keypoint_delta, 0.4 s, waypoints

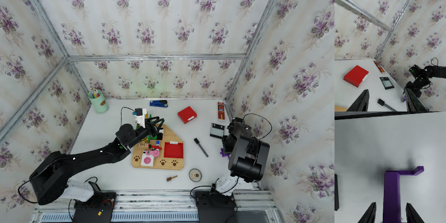R 360 829 386, 5 100 1, -6 1 -100, 41. L -39 588 438, 75 -6 66, 53 -53 -66, 50. Camera 887, 0 77 64, 100 0 0

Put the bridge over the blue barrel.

R498503500498501493499499502 L498485489496471489517476487
